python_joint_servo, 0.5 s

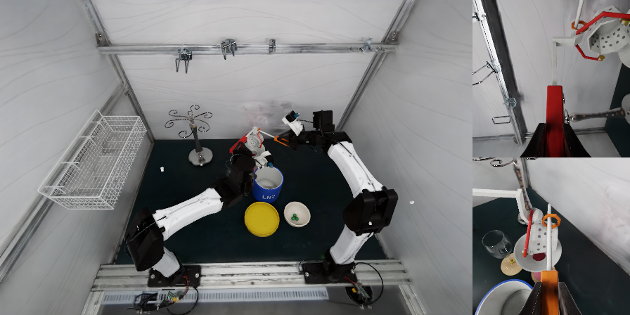R joints 6 102 102 -38 -41 -27, 463 -139 304, 50 72 -47, 82 -57 -1, 18. L joints -52 90 71 13 -53 89, 377 40 344, 100 1 -5, -5 5 -100, 18. Camera -131 64 888, 64 -1 -77, -2 -100 0
right.servo_j([0.111, 1.787, 1.780, -0.668, -0.721, -0.470])
right.gripper.move(0.018)
left.servo_j([-0.912, 1.564, 1.242, 0.231, -0.930, 1.560])
left.gripper.move(0.018)

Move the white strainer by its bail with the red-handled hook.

right.servo_j([0.064, 1.861, 1.802, -0.642, -0.752, -0.515])
right.gripper.move(0.000)
left.servo_j([-0.913, 1.558, 1.288, 0.187, -0.931, 1.561])
left.gripper.move(0.000)
